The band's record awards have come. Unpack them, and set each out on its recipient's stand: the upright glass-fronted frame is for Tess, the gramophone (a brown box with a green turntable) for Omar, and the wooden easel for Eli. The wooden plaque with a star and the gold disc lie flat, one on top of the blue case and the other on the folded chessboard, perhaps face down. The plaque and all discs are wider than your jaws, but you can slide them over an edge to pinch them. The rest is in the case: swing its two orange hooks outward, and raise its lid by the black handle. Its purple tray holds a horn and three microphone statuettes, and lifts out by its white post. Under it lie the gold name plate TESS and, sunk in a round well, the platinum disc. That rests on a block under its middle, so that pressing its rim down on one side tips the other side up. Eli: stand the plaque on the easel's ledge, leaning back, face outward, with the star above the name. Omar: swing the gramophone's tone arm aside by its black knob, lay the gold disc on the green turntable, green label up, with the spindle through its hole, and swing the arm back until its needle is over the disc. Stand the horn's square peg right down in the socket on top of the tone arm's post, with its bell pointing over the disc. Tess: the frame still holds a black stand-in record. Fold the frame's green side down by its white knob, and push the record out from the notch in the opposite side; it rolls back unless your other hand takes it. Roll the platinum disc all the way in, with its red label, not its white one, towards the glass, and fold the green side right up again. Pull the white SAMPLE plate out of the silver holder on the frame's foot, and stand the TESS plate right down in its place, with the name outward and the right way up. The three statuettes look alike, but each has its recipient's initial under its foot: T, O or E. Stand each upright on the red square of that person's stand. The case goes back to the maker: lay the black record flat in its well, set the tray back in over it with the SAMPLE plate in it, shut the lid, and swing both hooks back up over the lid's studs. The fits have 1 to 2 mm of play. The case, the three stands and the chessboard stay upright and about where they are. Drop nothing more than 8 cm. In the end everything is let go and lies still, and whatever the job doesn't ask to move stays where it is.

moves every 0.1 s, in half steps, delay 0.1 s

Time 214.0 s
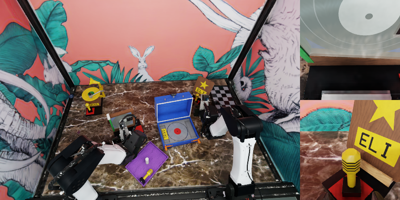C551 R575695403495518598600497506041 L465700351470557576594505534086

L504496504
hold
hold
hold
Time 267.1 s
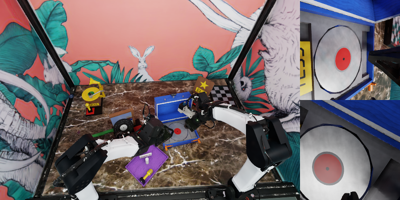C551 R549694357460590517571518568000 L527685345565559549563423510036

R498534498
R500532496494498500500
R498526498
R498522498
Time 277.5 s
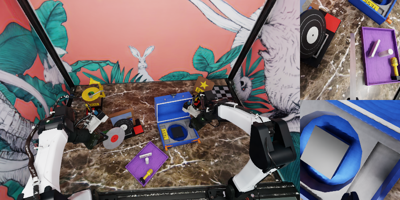C551 R555691355461591515571519568000 L450661328561574528564476427005

L448484492526542505497
L448490500524538505497
L450498506520536505497
L455506514518532505497
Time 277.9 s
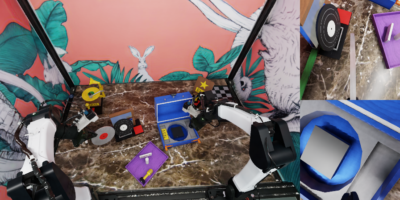C551 R555691355461591515571519568000 L437661332560575528553489416005

L457510522518528505497
L469514531516524503497
L472518541514520501497
L482522545512518499497
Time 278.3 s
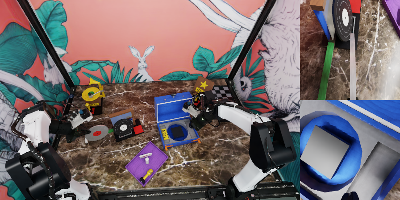C551 R555691355461591515571519568000 L428666339559577526543498410005

L490522542508514496497
L499514530506512496497
L503506522506510496497
L507500516504510494497
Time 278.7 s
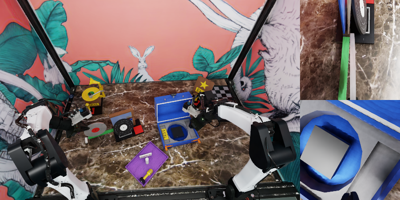C551 R555691355461591515571519568000 L423673347558578525538502407005

L509498512502508492497
L510498508500508492497
L512496505500506492497
L514494503500506492497
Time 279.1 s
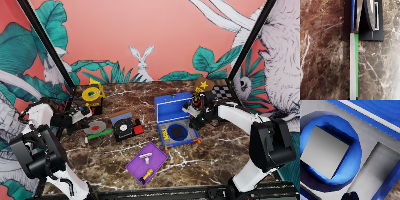C551 R555691355461591515571519568000 L421676351557578525536504407005

L514492501500506490497
L520488493500506490497
L527482487500504490497
L529480483500504490497
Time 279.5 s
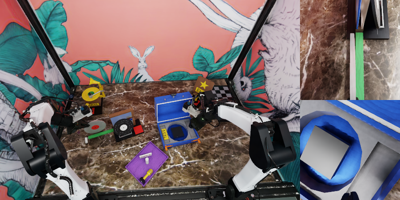C551 R555691355461591515571519568000 L420677353557578525535505406005

L529480483498504490497
L527480479498502490497
L525478479496502490497
L525478479497502488497
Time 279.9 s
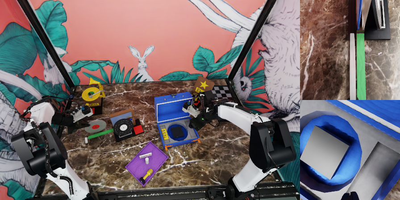C551 R555691355461591515571519568000 L421677354557578525534506406005

L525478477497502488497
L525480479497502488497
L523480483498502490497
L519482489500502492497
L512490493500502494497
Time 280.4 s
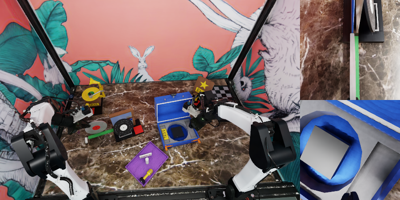C551 R555691355461591515571519568000 L422676352559577524533503406005

L506496496
hold
hold
L498504502
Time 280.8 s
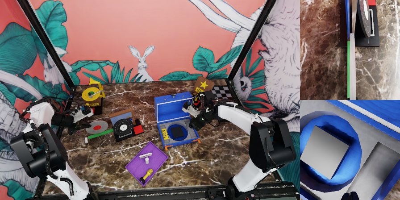C551 R555691355461591515571519568000 L424674351561576523533503406005

L498504502
L498504502
L498504502
L498504502
L498504502
L498504502
L498504502
L506504506500498500497
L512506511502496500497
L511504513
L513500513
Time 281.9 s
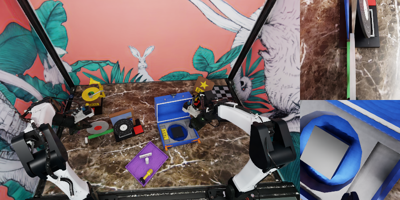C551 R555691355461591515571519568000 L425676351561576523532502405005

L513494515
L515494513
L512490511
L508488508
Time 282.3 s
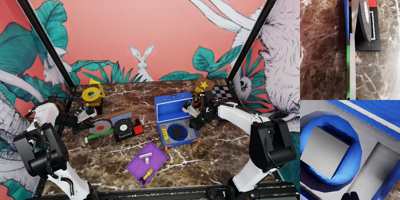C551 R555691355461591515571519568000 L427677352561576522532501405005

L506488504504498500497
L504488504
L504488504
L504488504
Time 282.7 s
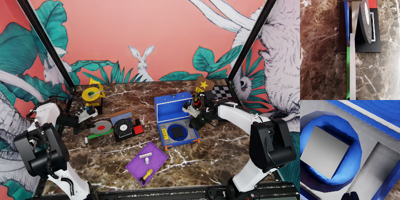C551 R555691355461591515571519568000 L428677353561576522533501405005

L502488504
L502488504
L502488504
L500490504
L500494502
hold
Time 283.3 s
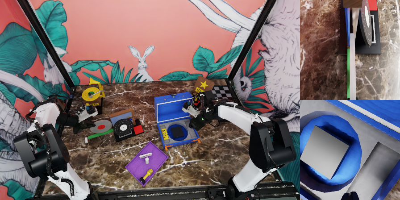C551 R555691355461591515571519568000 L428676353561576524533503406005

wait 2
L502500502
L504500502
L508500504
L508500502
L508500502
